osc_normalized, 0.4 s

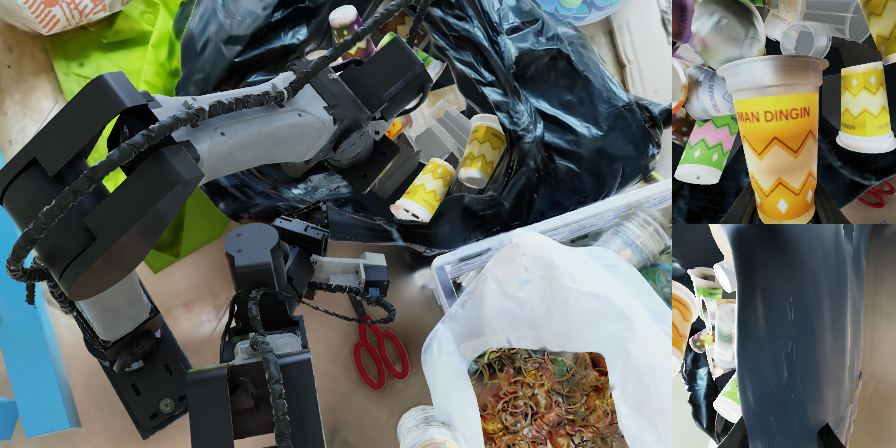R 259 216 101, 67 46 -58, -42 -41 -81, 34. L 332 243 170, 21 7 -98, 27 -96 -1, 35. Camera 147 2 1049, 13 20 -97, 84 -54 0

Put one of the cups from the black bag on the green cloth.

[0.000, 0.000, 0.000, 0.000, 0.000, 0.000, 0.34, 0.003, 0.001, 0.005, 0.004, 0.002, -0.001, 0.27]
